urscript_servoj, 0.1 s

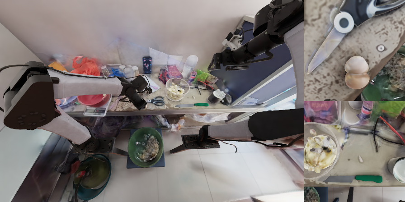R joints -14 76 100 -83 -6 -11, 279 -354 313, 51 0 -86, -1 -100 -1, 92. L joints -48 95 60 -37 2 3, 235 47 52, 18 -24 -95, -78 -63 1, 51. Camera -85 -1 555, 58 -4 -82, -4 -100 2
servoj([-0.2388, 1.3329, 1.7427, -1.4544, -0.1114, -0.1939]) # right
rq_move(0) # right
servoj([-0.8355, 1.6637, 1.0528, -0.6440, 0.0364, 0.0443]) # left
rq_move(113) # left

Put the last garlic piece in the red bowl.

servoj([-0.8529, 1.7481, 1.0247, -0.5069, 0.0141, -0.0148]) # left
rq_move(112) # left
